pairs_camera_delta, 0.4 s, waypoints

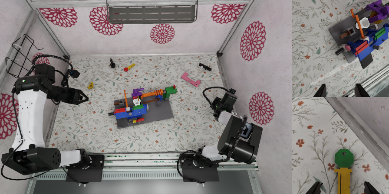R 459 36 926, 40 -23 89, 83 50 -24, 51. L -299 6 720, 46 16 87, 87 13 -48, 38. Camera 905, -2 -44 -90

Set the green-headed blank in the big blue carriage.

R: position x=+2 y=+2 z=+1 rotation rx=+0.0 ry=+0.3 rz=+0.0 grip=+1 | L: position x=-20 y=+7 z=-9 rotation rx=+2.8 ry=-8.3 rz=-2.7 grip=+1
